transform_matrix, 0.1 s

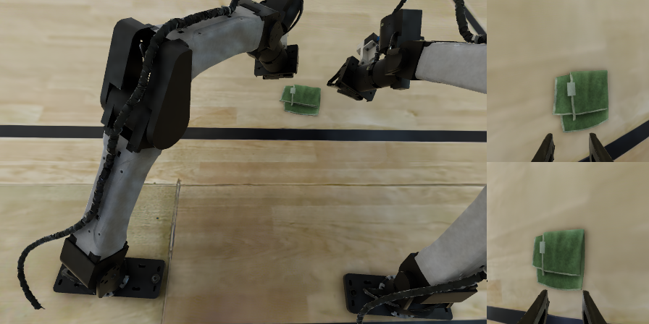R 480 -189 95, 52 33 -79, -11 -89 -45, 33. L 499 -50 102, 42 -38 -82, -17 -92 34, 34. Camera -25 42 562, 48 -1 -88, 6 -100 4
right matrix: 0.845 -0.114 0.522 0.480 -0.324 -0.886 0.332 -0.189 0.425 -0.450 -0.786 0.095; gripper: 0.033
left matrix: 0.891 -0.172 0.420 0.499 0.002 -0.924 -0.383 -0.050 0.453 0.342 -0.823 0.102; gripper: 0.034

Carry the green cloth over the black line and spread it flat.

done
